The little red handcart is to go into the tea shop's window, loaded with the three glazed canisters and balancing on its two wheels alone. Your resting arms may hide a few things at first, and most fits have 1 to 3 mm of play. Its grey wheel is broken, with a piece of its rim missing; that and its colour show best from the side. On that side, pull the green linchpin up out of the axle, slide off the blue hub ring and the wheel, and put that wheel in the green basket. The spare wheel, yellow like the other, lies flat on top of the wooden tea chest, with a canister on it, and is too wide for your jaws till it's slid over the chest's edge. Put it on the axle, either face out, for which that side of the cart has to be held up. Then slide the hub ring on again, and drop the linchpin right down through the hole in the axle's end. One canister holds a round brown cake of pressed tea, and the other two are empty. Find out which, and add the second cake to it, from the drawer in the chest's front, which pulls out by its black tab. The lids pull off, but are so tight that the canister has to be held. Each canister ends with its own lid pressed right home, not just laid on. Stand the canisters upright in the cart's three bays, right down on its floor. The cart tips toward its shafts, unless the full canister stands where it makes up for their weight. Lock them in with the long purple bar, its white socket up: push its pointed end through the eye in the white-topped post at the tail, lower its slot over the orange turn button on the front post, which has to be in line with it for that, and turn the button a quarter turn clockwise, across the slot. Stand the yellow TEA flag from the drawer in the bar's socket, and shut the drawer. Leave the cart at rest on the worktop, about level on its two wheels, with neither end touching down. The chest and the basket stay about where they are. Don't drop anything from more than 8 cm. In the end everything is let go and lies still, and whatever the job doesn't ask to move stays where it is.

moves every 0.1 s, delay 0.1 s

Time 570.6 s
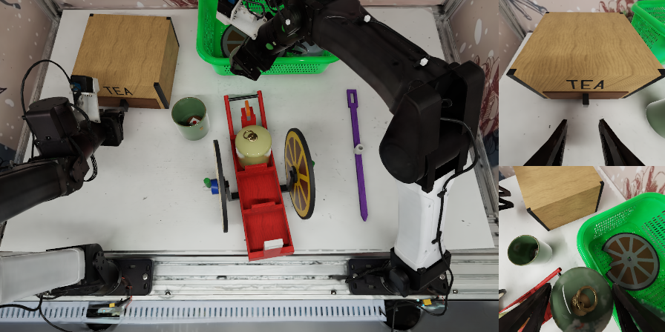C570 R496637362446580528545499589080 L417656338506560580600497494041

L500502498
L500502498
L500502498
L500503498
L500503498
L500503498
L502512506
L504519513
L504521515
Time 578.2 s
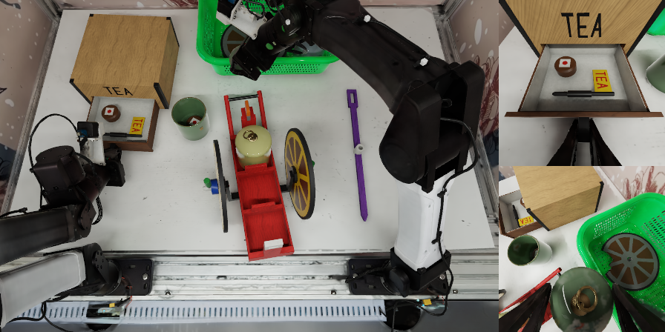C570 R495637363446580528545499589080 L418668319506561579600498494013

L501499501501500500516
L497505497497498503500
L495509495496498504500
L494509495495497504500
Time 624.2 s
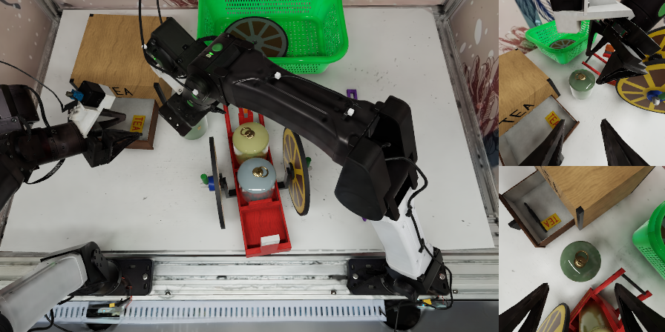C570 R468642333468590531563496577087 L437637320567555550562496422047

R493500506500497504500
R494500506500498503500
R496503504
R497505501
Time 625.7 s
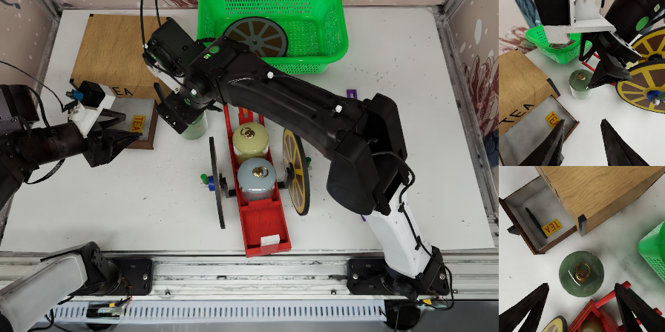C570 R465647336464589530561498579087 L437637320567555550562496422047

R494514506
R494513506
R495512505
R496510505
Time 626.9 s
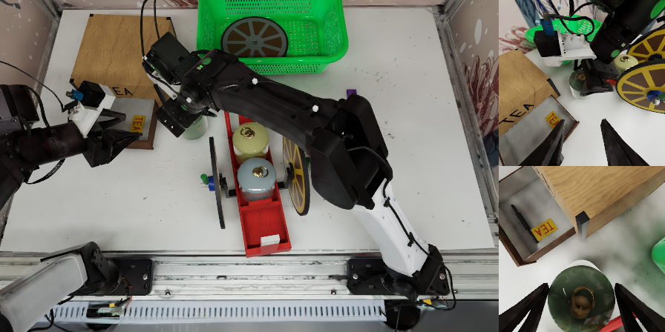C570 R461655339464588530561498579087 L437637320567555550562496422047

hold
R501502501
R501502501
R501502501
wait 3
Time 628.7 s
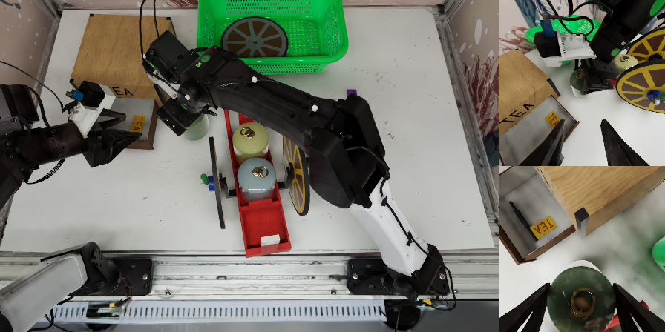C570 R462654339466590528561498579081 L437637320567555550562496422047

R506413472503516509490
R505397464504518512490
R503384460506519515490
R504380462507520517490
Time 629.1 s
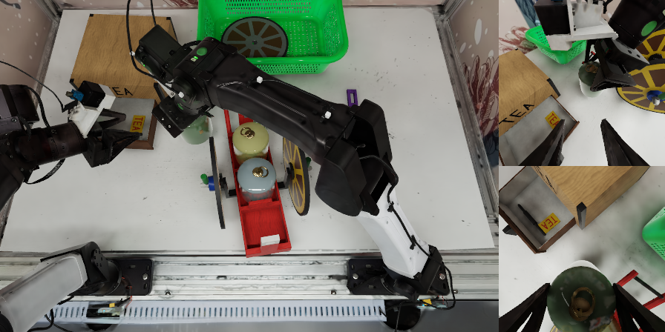C570 R465643331472591529571499571081 L437637320567555550562496422047

R513386463508522516490
R523397463506523514490
R536409461505523512490
R544415460505523511490
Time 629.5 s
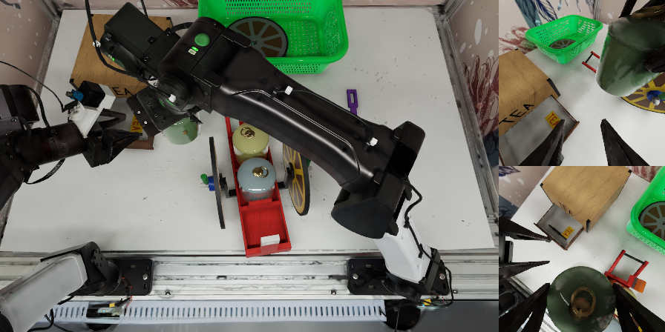C570 R465618319468587537581504558081 L437637320567555550562496422047

R555422460506522511490
R561428460506522511490
R567439461506521510490
R568447464506521509490
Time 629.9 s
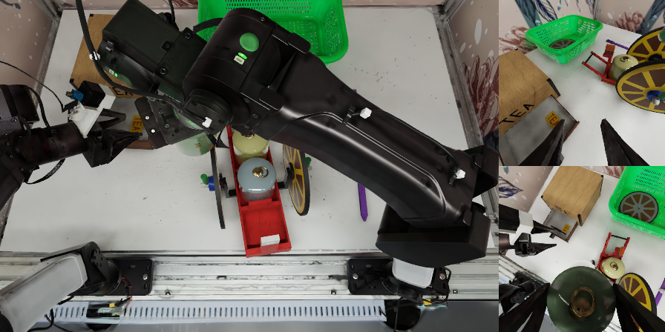C570 R478602306471585543590508544081 L437637320567555550562496422047

R566467462505520506490
R563483460504519502490
R552509460502517497490
R540527463500516494490
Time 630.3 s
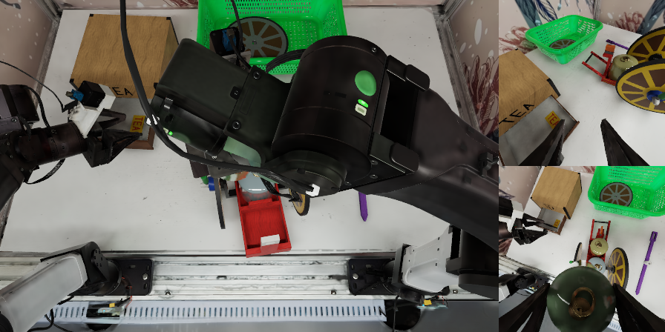C570 R493595294476585547594509532081 L437637320567555550562496422047

R530536471500514493490
R523537476501513493490
R517527487503510498490
R512518496505508503490
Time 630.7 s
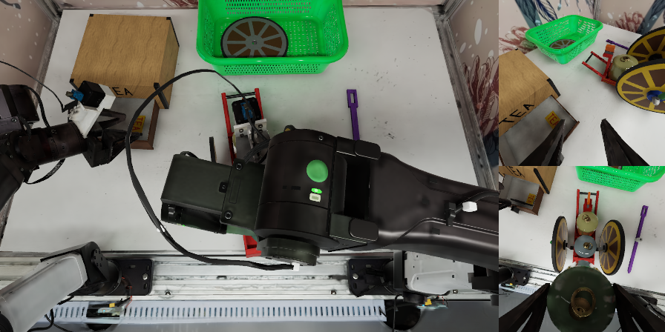C570 R503612280496590542597494522081 L437637320567555550562496422047

R508503503507506506490
R507491505507504507490
R506483505507502507490
R508483505507502506490
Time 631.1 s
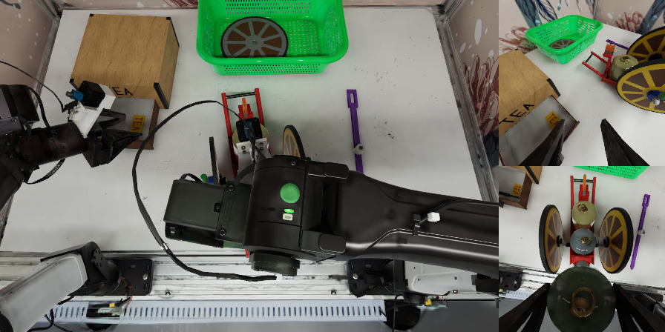C570 R503618279498591542598494518081 L437637320567555550562496422047

R510484505507502505490
R510485505507502504490
R510487504506501503490
R507491504505501501490
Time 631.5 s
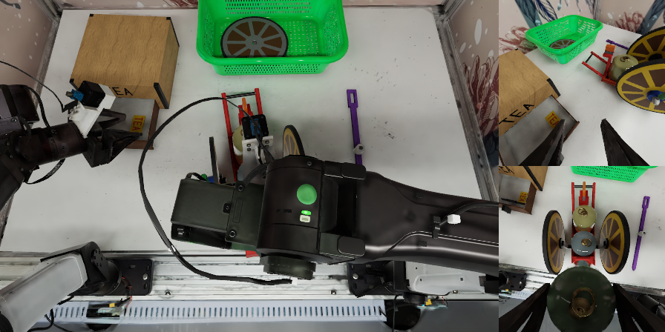C570 R504615279495589544599497517081 L437637320567555550562496422047

R504498502
R502502501
R500503500
R500503500
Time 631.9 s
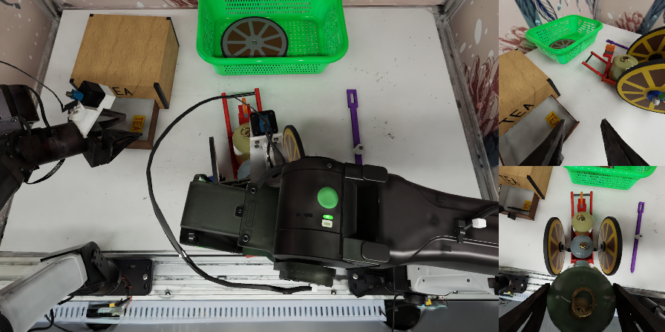C570 R505613280494588548599498516081 L437637320567555550562496422047

R500503500
R499503500
R499503500
R499502500
R499502500
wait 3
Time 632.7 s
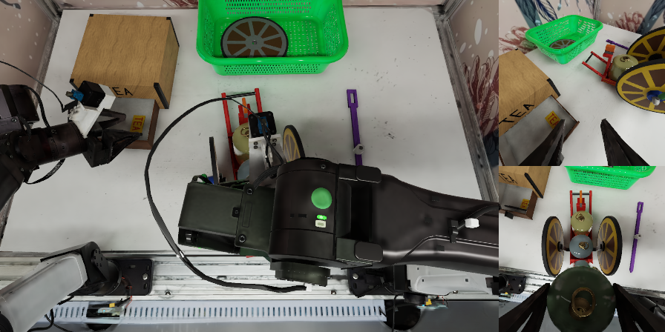C570 R505614280495588548599497516081 L437637320567555550562496422047

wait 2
R500506500498499500490
R500512501497498500490
R500519501495498500490
R499521500494498501490
R498519499493499503490
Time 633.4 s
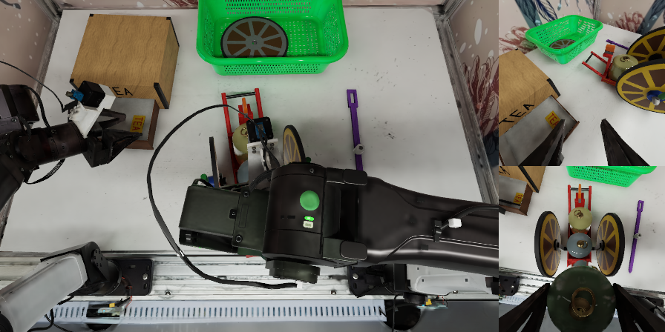C570 R506619280498588547598493517081 L437637320567555550562496422047

R496517498492499504490
R496516497492499505490
R496515496493499505490
R497514495494499505490
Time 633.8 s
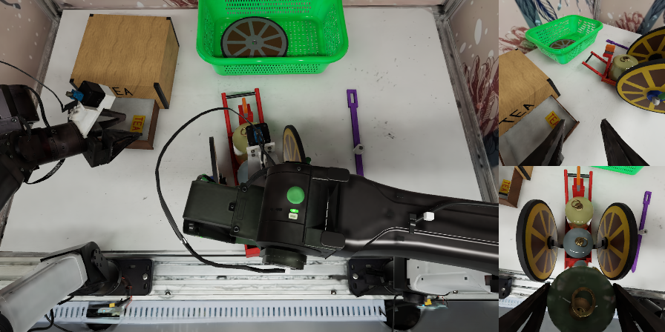C570 R506626280500591542598492517081 L437637320567555550562496422047

R497511494495499505490
R496510495496500506490
R497509495497500506490
R497505495497500506490
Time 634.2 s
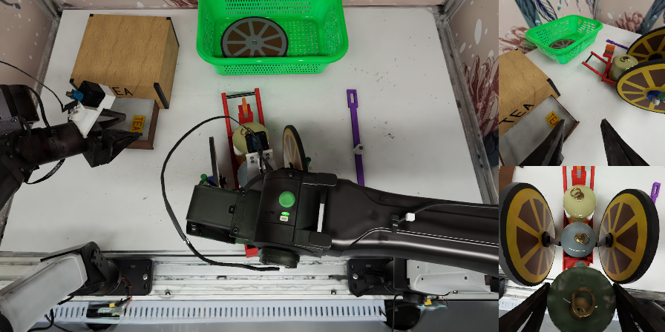C570 R506632280500592540598492517081 L437637320567555550562496422047

R497499496497500506490
R497495497497500506490
R498494497497500506490
R499494497497500505490
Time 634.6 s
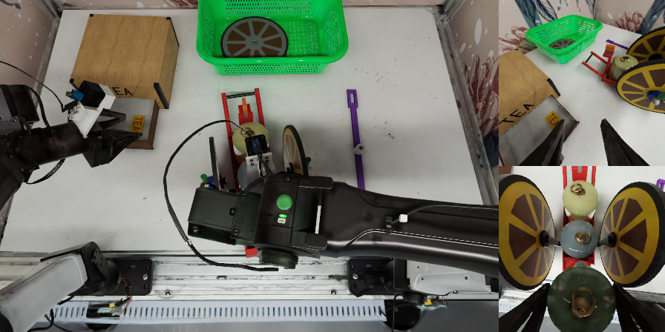C570 R506634280500592540598492518081 L437637320567555550562496422047

R499494497497500505490
R499495497498500504490
R499498498
hold
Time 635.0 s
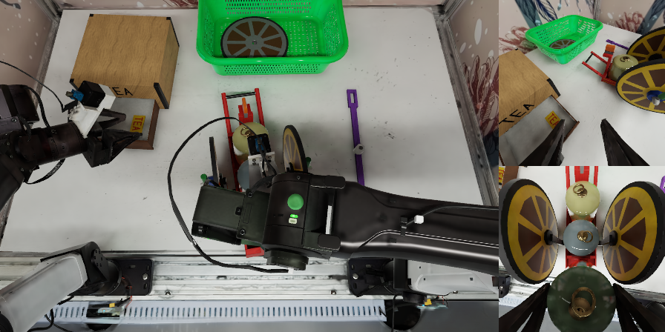C570 R506632279496592539598497518081 L437637320567555550562496422047

hold
hold
hold
hold
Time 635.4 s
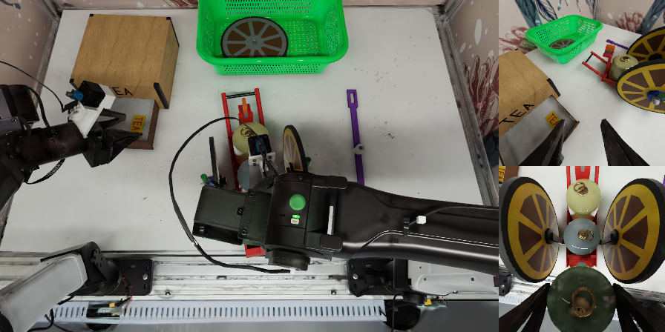C570 R506632278495592538598497518081 L437637320567555550562496422047

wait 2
R500506499
R500511499
R501515498500500499490
R500515498
R498515498
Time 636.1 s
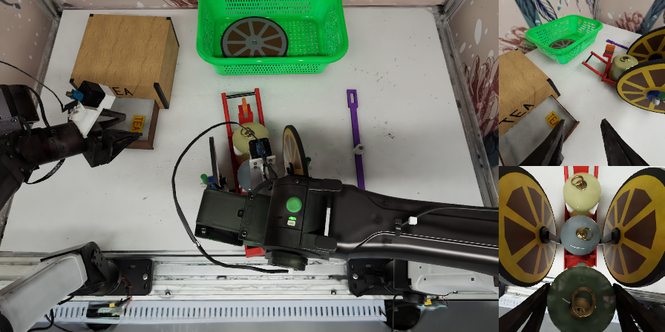C570 R506636278497593538598496518081 L437637320567555550562496422047

R497515498
R497515499
R497515498
R497516498
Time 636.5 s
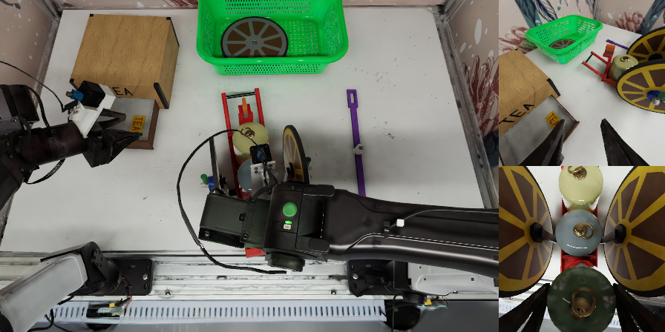C570 R507641278497593537598496518081 L437637320567555550562496422047

R497516498
R496516497
R497518496
R499516496
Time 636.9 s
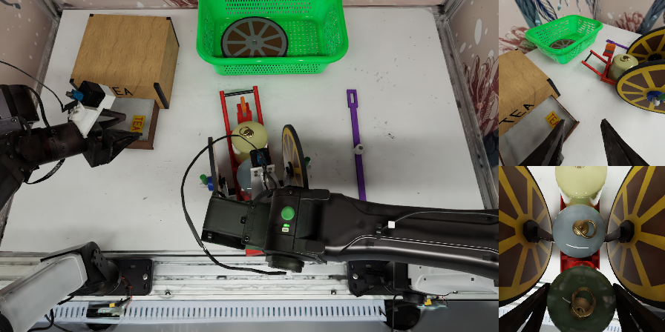C570 R506644278496592538598497518081 L437637320567555550562496422047

R499510496
R497505497
R497504497
R498504497
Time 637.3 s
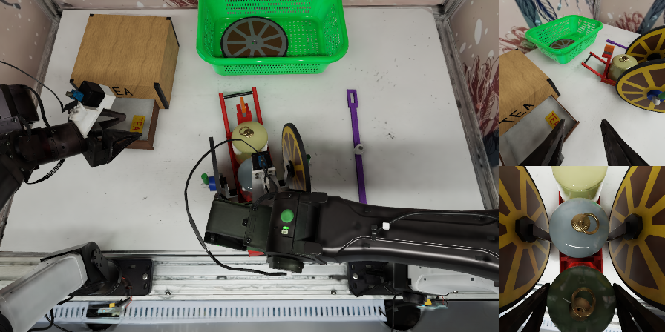C570 R507647278496592538598498517080 L437637320567555550562496422047

R498504497
R498504497
R499503498
hold
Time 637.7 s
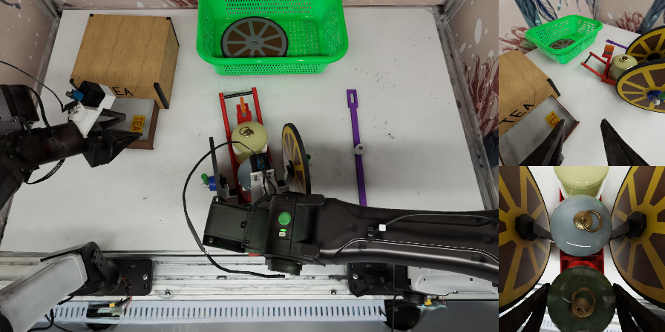C570 R506648277496593538598497518080 L437637320567555550562496422047

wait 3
R500502500503500500490
R500504500506500501490
R500507501509500501490
R501508503511500501490
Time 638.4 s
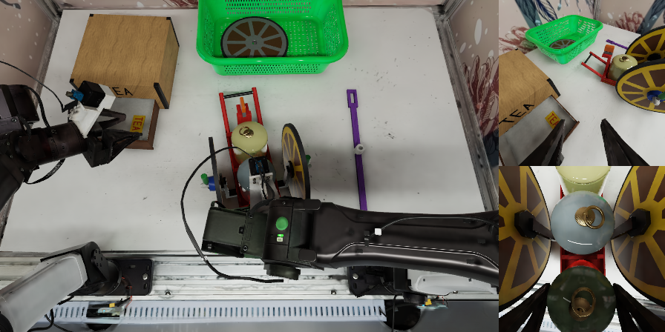C570 R506649276495592539598497518080 L437637320567555550562496422047

R503505505509501501490
R503503505506501500490
R504501505504501500514
R504500504503500499508
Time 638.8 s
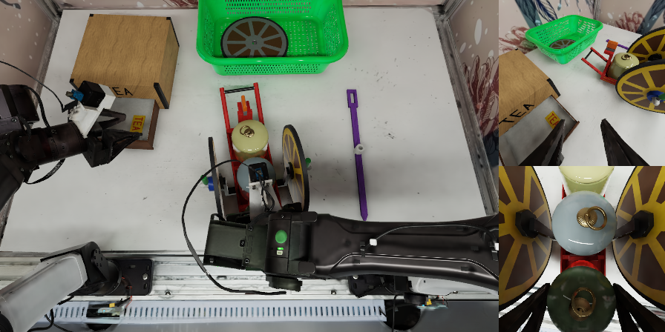C570 R505650276494589545598498518081 L437637320567555550562496422047

R504501503503500499506
R506502502
R506502500
R504501499
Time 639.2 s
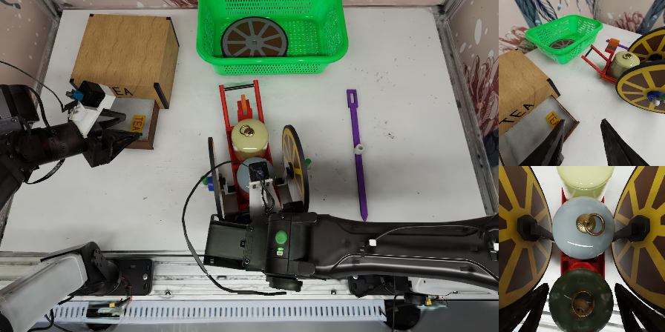C570 R505650277494588548598497517087 L437637320567555550562496422047

R502499499
R502499499
R502485497
R503471494
